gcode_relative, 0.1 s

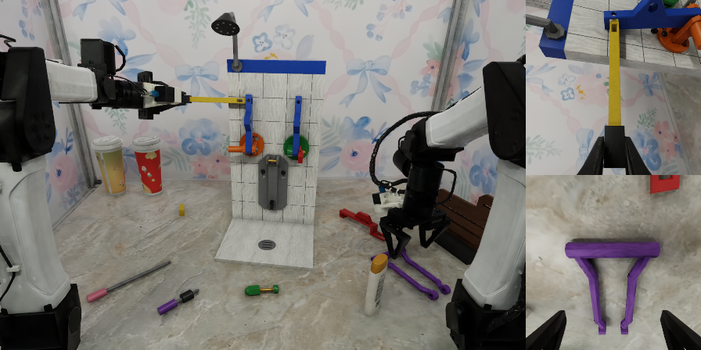R 261 -316 62, -1 0 -100, 41 -91 0, 88. L 473 195 339, 56 -81 -17, -24 4 -97, 18. Camera -317 18 484, 92 -2 -40, -2 -100 1

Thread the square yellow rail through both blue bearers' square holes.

T1 G91 G1 X0.0 Y0.0 Z0.0 A0.0 B0.0 C0.0 S88.8
T2 G91 G1 X-0.5 Y-2.2 Z-0.4 A0.0 B0.0 C0.0 S3.0
